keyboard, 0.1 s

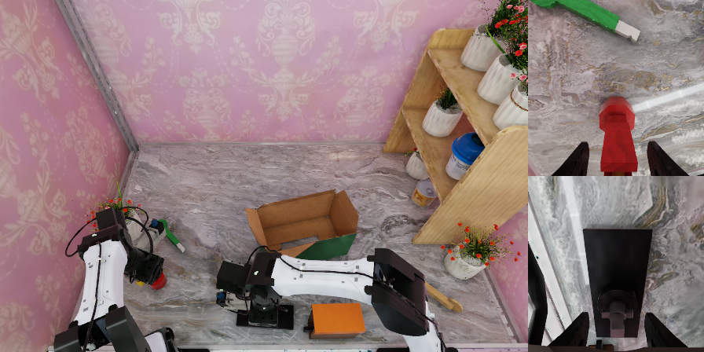R -1 841 229, 0 100 0, 7 0 100, 52. L -306 804 323, 7 98 19, 95 0 -32, 54. Camera 891, 0 78 62, 100 0 0

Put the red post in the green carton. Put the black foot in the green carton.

R> s1
